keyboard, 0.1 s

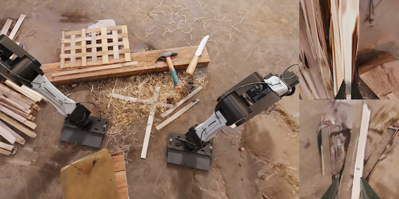R 498 807 358, 20 96 21, 71 1 -70, 35. L -604 771 449, -3 100 1, 47 0 88, 9. Camera 872, 2 91 41, 100 -2 0

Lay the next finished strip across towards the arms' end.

R> d2 f1 L> x9
